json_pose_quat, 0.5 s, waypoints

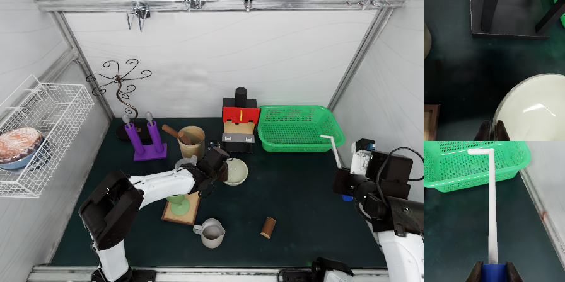R 243 -361 262, 73 -18 -66, -24 -97 0, 22. L 377 -5 88, 64 -28 -71, -18 -96 22, 6. Camera -78 14 792, 65 1 -76, 1 -100 -1
{"right": {"position": [0.243, -0.361, 0.262], "rotation": [0.050, 0.905, -0.108, 0.408], "gripper": 0.022}, "left": {"position": [0.377, -0.005, 0.088], "rotation": [0.136, 0.925, -0.047, 0.353], "gripper": 0.006}}

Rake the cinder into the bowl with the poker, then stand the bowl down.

{"right": {"rotation": [0.050, 0.905, -0.109, 0.407], "gripper": 0.000}, "left": {"position": [0.400, -0.011, 0.105], "rotation": [0.160, 0.908, -0.012, 0.386], "gripper": 0.000}}
